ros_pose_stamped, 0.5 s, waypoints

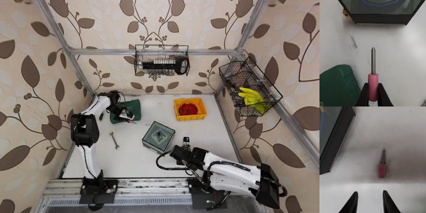R 138 -179 85, 41 2 -91, -7 -100 -5, 39. L 383 175 113, -9 -53 -85, -91 40 -14, 14. Camera -121 -35 885, 63 -1 -78, -1 -100 0
right_pose: {position: {x: 0.1384, y: -0.1787, z: 0.0850}, orientation: {x: -0.977, y: 0.042, z: -0.210, w: 0.017}}
right_gripper: {position: 0.0391}
left_pose: {position: {x: 0.3831, y: 0.1745, z: 0.1127}, orientation: {x: 0.510, y: -0.814, z: 0.206, w: 0.187}}
left_gripper: {position: 0.0139}

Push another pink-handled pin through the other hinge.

right_pose: {position: {x: 0.1316, y: -0.1985, z: 0.0692}, orientation: {x: -0.972, y: 0.090, z: -0.215, w: -0.013}}
right_gripper: {position: 0.0398}
left_pose: {position: {x: 0.3826, y: 0.1736, z: 0.1128}, orientation: {x: 0.506, y: -0.817, z: 0.208, w: 0.186}}
left_gripper: {position: 0.0118}
